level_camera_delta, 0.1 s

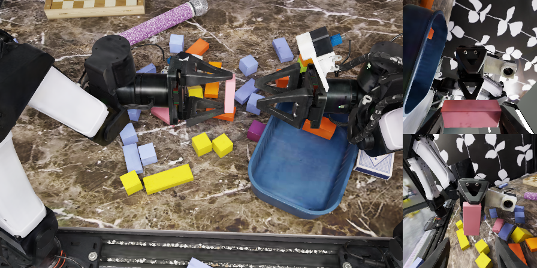R 101 534 384, -100 0 5, 5 34 94, 55. L 33 538 389, 100 0 -5, 1 -94 34, 59. Camera 702, 0 87 50, 100 0 0

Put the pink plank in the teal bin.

R500499501500501500499 L500500501500499500488
